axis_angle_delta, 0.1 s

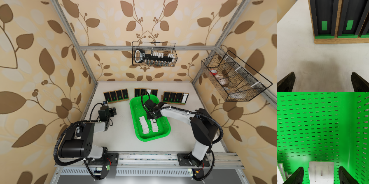R 302 -49 38, 27 3 -96, 16 -99 1, 59. L 361 340 44, 80 19 -56, 22 -97 -2, 94. Camera -47 61 792, 63 1 -77, 1 -100 -1

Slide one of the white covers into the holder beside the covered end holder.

right position: 0.0 0.0 0.0; rotation: 0.06 -0.96 -0.28 0.1; gripper: 5.5
left position: 0.0 0.0 0.0
